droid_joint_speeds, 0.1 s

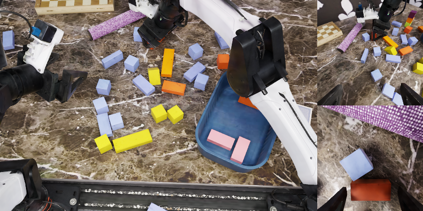R joints 37 158 153 -65 -6 -17, 472 59 25, 21 28 -94, 80 -59 0, 78. L joints 8 45 27 -20 36 25, 259 241 152, 70 -50 -51, -58 -82 0, 84. Camera -147 20 702, 50 3 -87, 5 -100 0

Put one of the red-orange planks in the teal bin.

[0.00, -0.03, -0.04, 0.02, 0.00, 0.00, 0.15, 0.00, 0.00, 0.00, 0.00, 0.00, 0.00, 0.10]
